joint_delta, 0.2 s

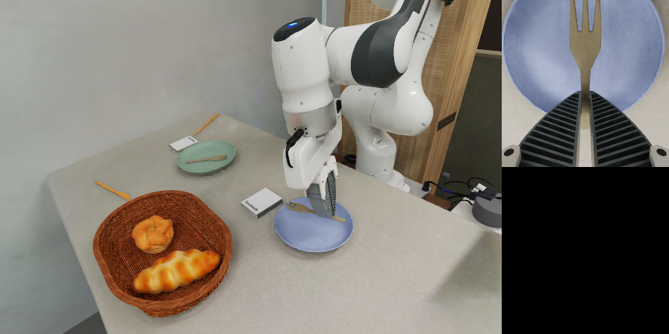R joints 2 -31 8 -147 15 114 117, 360 107 59, -6 16 -99, -94 -34 0, 9. Camera 745 412 514, -47 -69 -56, -78 62 -11

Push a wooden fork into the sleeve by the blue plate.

R502494494505491483482497
